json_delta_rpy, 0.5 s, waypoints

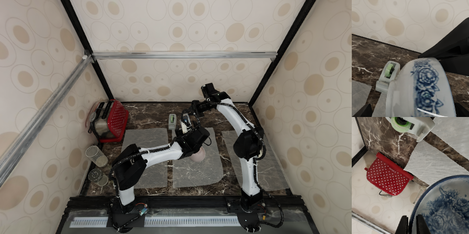R 442 -8 218, 11 76 -64, -81 -30 -50, 7. L 365 1 210, 95 13 -29, 19 -96 19, 87. Camera -124 64 881, 63 -1 -77, -1 -100 0

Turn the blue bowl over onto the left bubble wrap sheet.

{"right": {"grip": 0.00}, "left": {"position": {"x": -0.4, "y": -3.7, "z": -11.9}, "rotation": {"roll": 1.0, "pitch": 0.9, "yaw": -1.1}, "grip": 0.48}}
